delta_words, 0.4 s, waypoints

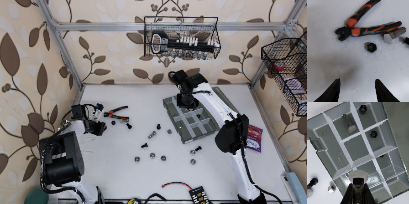R 163 749 576, 10 96 27, 99 -7 -10, 15. L -292 826 508, 20 83 51, 93 0 -36, 54. Camera 881, -1 78 63, 100 1 0

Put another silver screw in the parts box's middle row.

R right 6 down 26 away 35 ccw 9 tipleft 2 close 15 L right 0 tipaway 0 close 1
